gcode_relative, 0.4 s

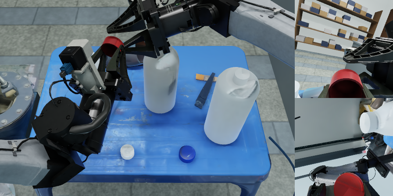R 307 70 313, -20 95 -26, -2 -27 -96, 51. L 286 81 300, 95 -20 23, -26 -92 29, 39. Camera -123 4 722, 58 2 -81, 1 -100 -1

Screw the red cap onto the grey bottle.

T1 G91 G1 X-0.1 Y0.3 Z0.1 A0.3 B0.0 C0.4 S42.3
T2 G91 G1 X-0.2 Y-0.4 Z-0.2 A0.1 B0.0 C-0.2 S0.0
